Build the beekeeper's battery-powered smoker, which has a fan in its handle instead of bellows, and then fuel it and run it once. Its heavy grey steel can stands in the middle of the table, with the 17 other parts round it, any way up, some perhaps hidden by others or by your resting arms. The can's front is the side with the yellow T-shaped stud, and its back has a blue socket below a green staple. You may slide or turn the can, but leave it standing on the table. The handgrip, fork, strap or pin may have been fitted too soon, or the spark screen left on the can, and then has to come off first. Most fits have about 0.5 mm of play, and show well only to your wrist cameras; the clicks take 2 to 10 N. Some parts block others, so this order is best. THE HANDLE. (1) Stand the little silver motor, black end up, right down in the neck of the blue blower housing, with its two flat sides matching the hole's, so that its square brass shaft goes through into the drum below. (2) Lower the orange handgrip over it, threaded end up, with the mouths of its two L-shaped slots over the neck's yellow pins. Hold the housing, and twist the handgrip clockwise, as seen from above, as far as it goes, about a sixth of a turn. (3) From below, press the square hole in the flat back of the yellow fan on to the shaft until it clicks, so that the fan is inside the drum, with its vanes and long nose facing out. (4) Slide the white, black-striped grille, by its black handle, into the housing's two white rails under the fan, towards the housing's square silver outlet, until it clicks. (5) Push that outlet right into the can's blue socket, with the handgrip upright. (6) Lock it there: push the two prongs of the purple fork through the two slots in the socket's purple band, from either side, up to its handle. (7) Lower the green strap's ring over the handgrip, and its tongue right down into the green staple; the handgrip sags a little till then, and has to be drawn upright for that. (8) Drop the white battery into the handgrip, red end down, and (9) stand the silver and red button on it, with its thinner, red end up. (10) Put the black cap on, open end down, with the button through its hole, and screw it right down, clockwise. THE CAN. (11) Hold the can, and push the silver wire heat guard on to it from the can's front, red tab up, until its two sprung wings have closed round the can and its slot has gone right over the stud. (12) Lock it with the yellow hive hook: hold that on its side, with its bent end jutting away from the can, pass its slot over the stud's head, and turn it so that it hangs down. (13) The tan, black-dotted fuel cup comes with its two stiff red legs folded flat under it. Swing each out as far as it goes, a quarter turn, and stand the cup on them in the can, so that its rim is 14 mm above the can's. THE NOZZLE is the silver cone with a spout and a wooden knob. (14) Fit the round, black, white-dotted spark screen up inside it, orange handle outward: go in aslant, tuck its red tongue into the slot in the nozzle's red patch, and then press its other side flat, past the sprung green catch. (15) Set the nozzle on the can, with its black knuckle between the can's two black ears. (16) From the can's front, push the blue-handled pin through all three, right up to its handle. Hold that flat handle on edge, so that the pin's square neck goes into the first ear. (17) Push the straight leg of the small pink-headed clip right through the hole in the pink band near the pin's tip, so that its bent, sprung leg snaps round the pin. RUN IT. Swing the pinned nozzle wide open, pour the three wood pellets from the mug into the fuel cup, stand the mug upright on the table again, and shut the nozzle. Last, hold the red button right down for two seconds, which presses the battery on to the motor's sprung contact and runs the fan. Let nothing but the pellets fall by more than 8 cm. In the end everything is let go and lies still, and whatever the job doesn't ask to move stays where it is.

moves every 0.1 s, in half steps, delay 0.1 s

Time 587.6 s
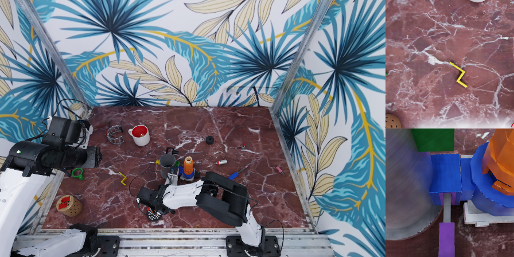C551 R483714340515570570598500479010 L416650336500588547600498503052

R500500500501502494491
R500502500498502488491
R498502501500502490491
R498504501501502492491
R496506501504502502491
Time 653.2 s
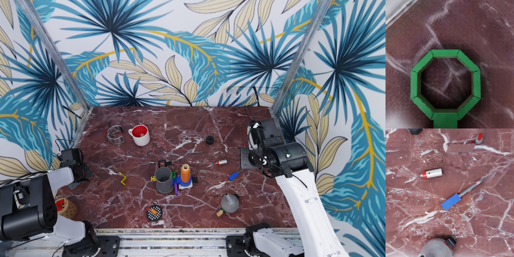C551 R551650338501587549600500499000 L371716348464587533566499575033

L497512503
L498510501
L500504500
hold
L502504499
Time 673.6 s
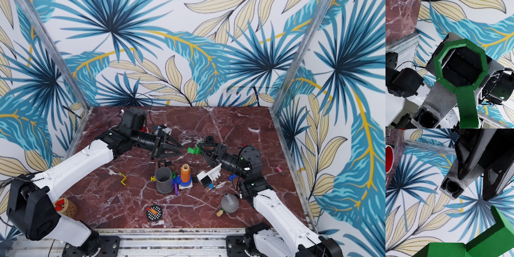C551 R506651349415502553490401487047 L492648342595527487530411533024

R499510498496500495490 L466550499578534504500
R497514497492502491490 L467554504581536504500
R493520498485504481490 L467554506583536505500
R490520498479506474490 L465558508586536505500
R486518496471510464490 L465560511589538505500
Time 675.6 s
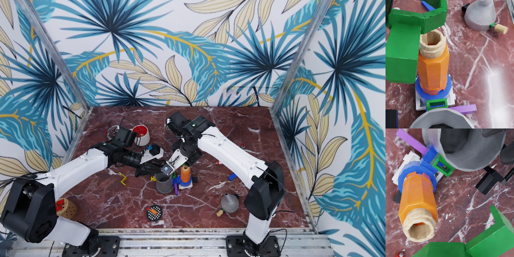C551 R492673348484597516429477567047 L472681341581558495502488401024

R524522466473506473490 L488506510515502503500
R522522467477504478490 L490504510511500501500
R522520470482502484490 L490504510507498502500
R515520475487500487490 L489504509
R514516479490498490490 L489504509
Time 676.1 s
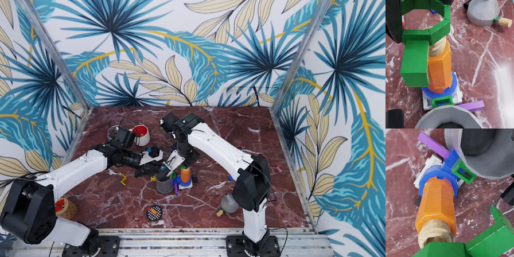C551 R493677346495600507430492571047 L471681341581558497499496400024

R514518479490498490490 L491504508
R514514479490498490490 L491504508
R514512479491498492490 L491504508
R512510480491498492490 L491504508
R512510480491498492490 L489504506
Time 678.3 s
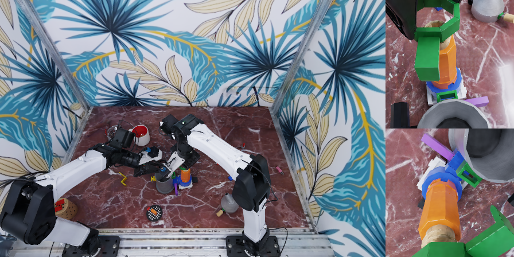C551 R494679345496600505430494571047 L470682342581559499501497400024

R509504485492498493490
R507504489495498497490
R503502495
hold
hold
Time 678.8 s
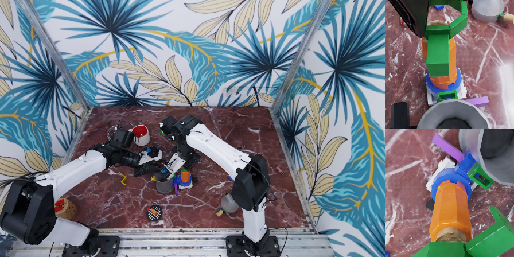C551 R495679343499600503430497571047 L470682342581559499501497400024

R500504500498488501490
R498506504498478501490
R499514506498474501490
R498520507498474501490
R498518507498480501490
R497520505498486501490
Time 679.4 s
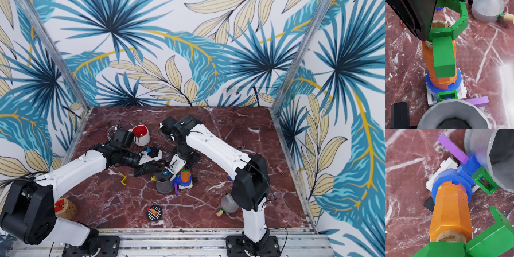C551 R495680343499600502422498563047 L470682342581559499501497400024

R497522505500492503490
R497524505
R497524505
R494516505
R497516503
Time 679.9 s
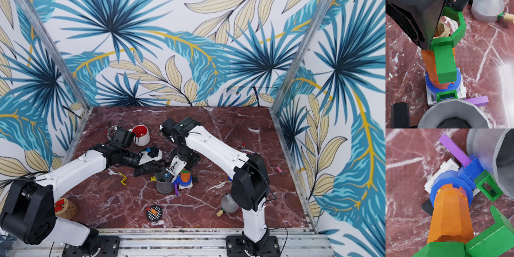C551 R495683344499600502420498560047 L470682342581559499501497400024

R497516503
R497516503
R497516503
R497516503
R497516503
R498516501
R499516498
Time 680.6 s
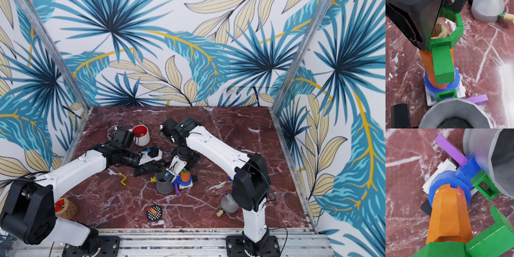C551 R495683344498600504420497560047 L470682342581559499501497400024

R499516498
R499516496
R499516496
R499516496
R500516497
R500516497
R499516496
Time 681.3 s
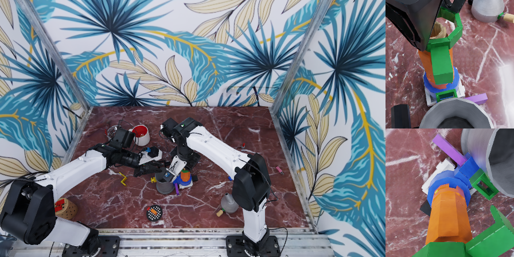C551 R495683344498600504420496560047 L470682342581559499501497400024

R499516496
R499516496
R500516497
R500516497
R500516497
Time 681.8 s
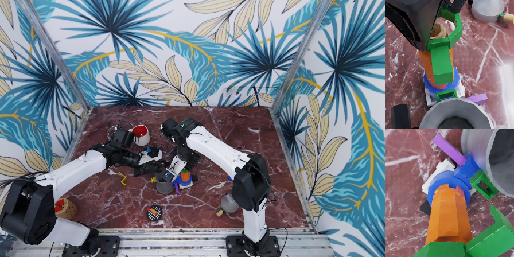C551 R495683344498600504420496560047 L470682342581559499501497400024

R499516496
R499516496
R499516496
R500516497
R500516497
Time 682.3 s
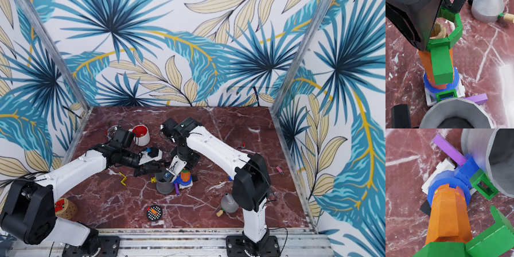C551 R495683344498600504420496560047 L470682342581559499501497400024

R499516496
R499516496
R499516496
R500516497
R500516497
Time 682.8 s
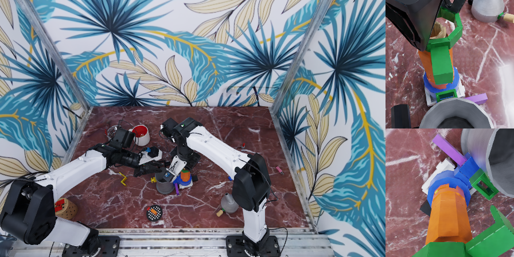C551 R495683344498600504420496560047 L470682342581559499501497400024

R500516497
R499516496
R499516496
R500514497
R502512499493500501490
R502512499493500501490
R502512499493500501490
R500512497
R500512497
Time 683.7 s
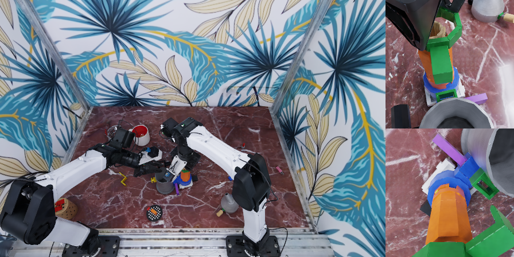C551 R495683344498600504420496559047 L470682342581559499501497400024

R500512497
R500512497
R500512497
R500512497
R499510496
R498510494
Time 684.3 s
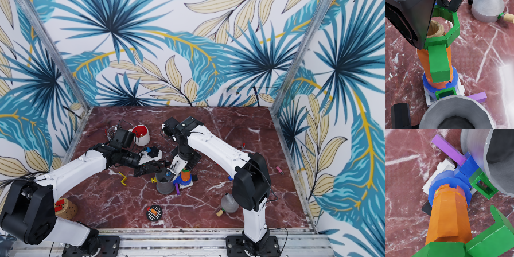C551 R495683345497600503420496560047 L470682342581559499501497400024

R497508493
R495508494
R495508494
R497514493
R497520493
R497520493
R497520493
R497520493
R497520493
R497520493
R498520491
R498520491
R498520491
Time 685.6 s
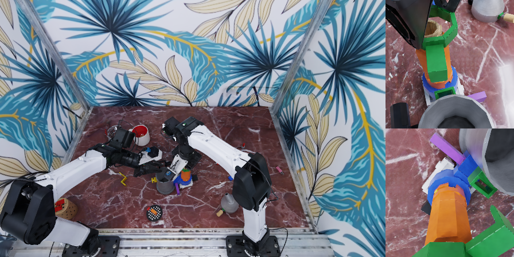C551 R495683345497600503420496560047 L470682342581559499501497400024

R498520491
R498520491
R498520491
R498520491
R497520490
R497520490
R498522491
R498524491
R498524491
R498524491
R498524488495498497490
R498524488495498497490
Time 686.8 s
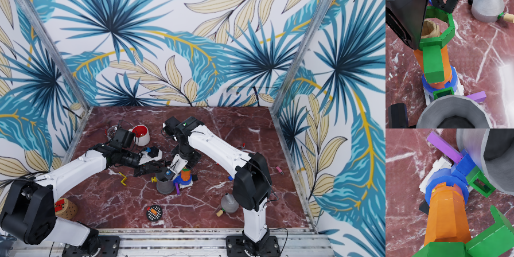C551 R495684346496600504421494561047 L470682342581559499501497400024

R500524487495498497490
R500524487493498495490
R500524487493498495490
R500524487493498495490
R500524487493498495490
R500524487493498495490
R500524487493498495490
R500524487493498495490
R500524487493498495490
R500524487493498495490
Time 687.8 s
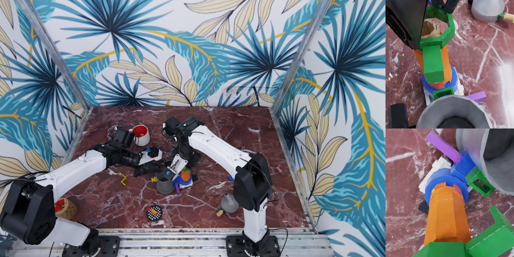C551 R495684346496600505421494560047 L470682342581559499501497400024

R500524487493498495490
R500524487493498495490
R500524487493498495490
R500524487493498495490
R500524487493498495490
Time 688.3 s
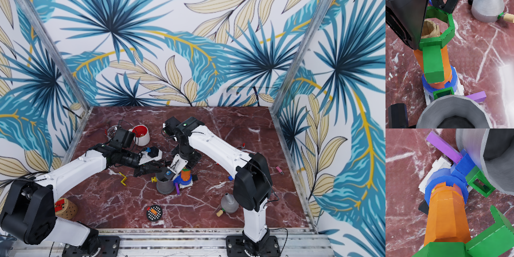C551 R495684346496600505421494560047 L470682342581559499501497400024

R500524487493498495490
R500524487493498495490
R500524487493498495490
R500524487493498495490
R500524487493498495490
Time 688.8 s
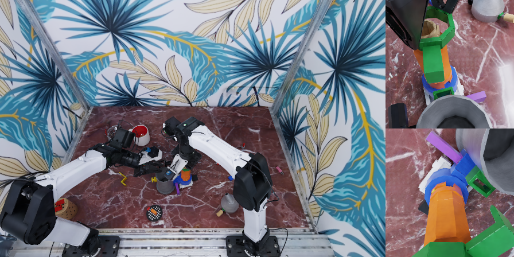C551 R495684346496600505421494560047 L470682342581559499501497400024

R500524487493498495490
R500524487493498495490
R500524487493498495490
R500524487493498495490
R500524487493498495490
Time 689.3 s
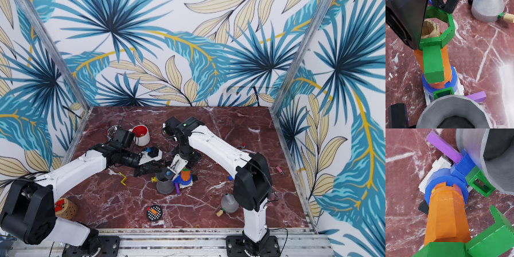C551 R495684346496600505421494560047 L470682342581559499501497400024

R500524487493498495490
R500524487493498495490
R500524487493498495490
R500524487493498495490
R500524487493498495490
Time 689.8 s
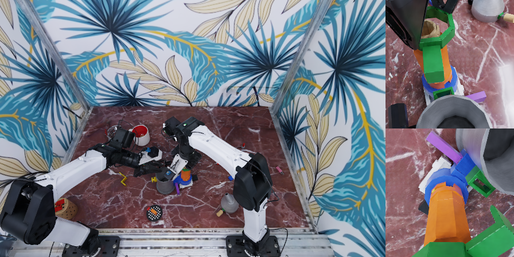C551 R495684346496600505421494560047 L470682342581559499501497400024

R500524487493498495490
R500524487493498495490
R500524487493498495490
R500524487493498495490
R500524487493498495490
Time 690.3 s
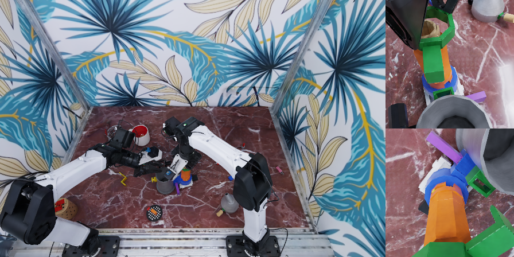C551 R495684346496600505421494560047 L470682342581559499501497400024

R500524487493498495490
R500524487493498495490
R500524487493498495490
R500524487493498495490
R500524487493498495490
R500524487493498495490
R500524487493498495490
R500524487493498495490
R500524487493498495490
R500518487493498495490
R500512487493498495490
R500512487493498495490
R500512487493498495490
R498512488493498495490
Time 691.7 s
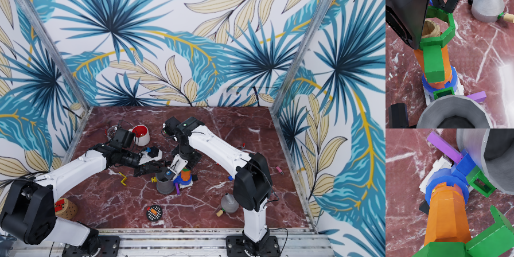C551 R495684346496600504421494560047 L470682342581559499501497400024

R498512488495498497490
R498512488495498497490
R498512488495498497490
R498512488495498497490
R498512488495498497490
R498512488495498497490
R498512488495498497490
R498512488495498497490
R498512488495498497490
R498512488495498497490
R500518487495498497490
R500524487493498495490
R500524487493498495490
R500524487493498495490
R500522487493498495490
R500524487493498495490
R500524487493498495490
R500524487493498495490
R500522487493498495490
R500524487493498495490
R500522487493498495490
R500524487493498495490
R500524487493498495490
R500524487493498495490
R500524487493498495490
R500518487493498495490
R500512487493498495490
R500512487495498497490
R500512487495498497490
R498512488495498497490
R498512488495498497490
R498512488495498497490
R498512488495498497490
R498512488495498497490
R498512488495498497490
R498512488495498497490
R498512488495498497490
R498512488495498497490
R498512488495498497490
R498512488495498497490
R500518487493498495490
R500524487493498495490
R500524487493498495490
R500524487493498495490
R500522487493498495490
R500522487493498495490
R500524487493498495490
R500522487493498495490
R500522487493498495490
R500522487493498495490
R500524487493498495490
R500522487493498495490
R500522487493498495490
R500524487493498495490
R500522487493498495490
R500512487493498495490
R501502486493498495490
R501502486493498495490
R500502487495498497490
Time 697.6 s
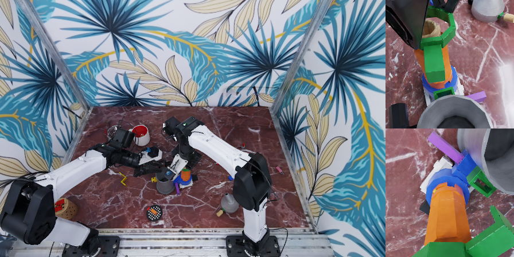C551 R495684346496600504421495561047 L470682342581559499501497400024

R500502490
R498502494
R498502494
R498502494
R498502494
R498502494
R498502494
R499502496
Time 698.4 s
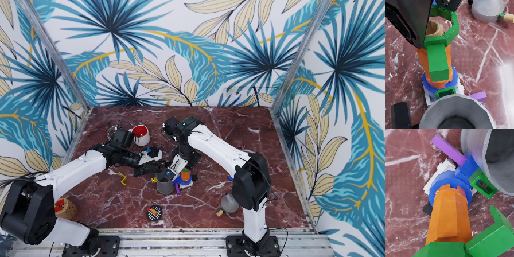C551 R495683345497600502420496560047 L470682342581559499501497400024

R499502496
R499504496
R499502496
R499506498497492500490
R500508503497484503490
R499512506495480504490
R499516506497480505490
R498516504497486505490
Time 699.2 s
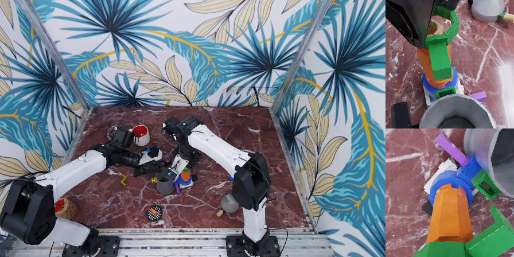C551 R496683345497600502417496555047 L470682342581559499501497400024

R497516503495490504490
R496516501497494503490
R496516498
R496516498
R496516498
